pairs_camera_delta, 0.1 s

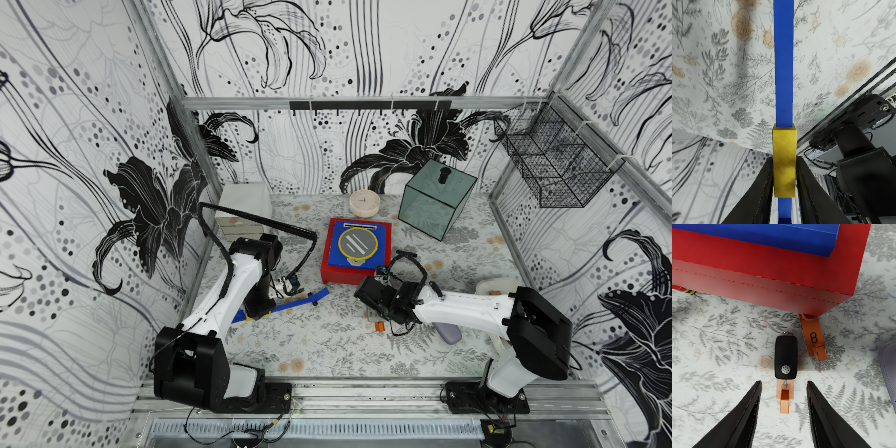R 131 247 868, -5 25 97, 100 -5 6, 50. L -215 237 783, -21 72 66, 51 66 -55, 20. Camera 901, -1 -63 -77

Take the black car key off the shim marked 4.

R: position x=+4 y=+6 z=+1 rotation rx=-0.8 ry=+1.7 rz=-0.7 | L: position x=-24 y=-18 z=+6 rotation rx=+2.2 ry=+7.8 rz=+6.2 grip=-16
